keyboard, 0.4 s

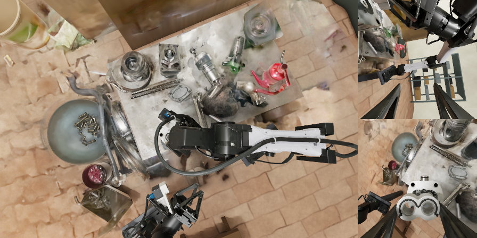R -15 644 37, -52 85 14, 56 21 81, 75. L 57 620 -141, 63 -5 77, 13 -98 -17, 61. Camera 894, 0 99 14, 100 0 0

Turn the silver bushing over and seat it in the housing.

R> x42 L> d1
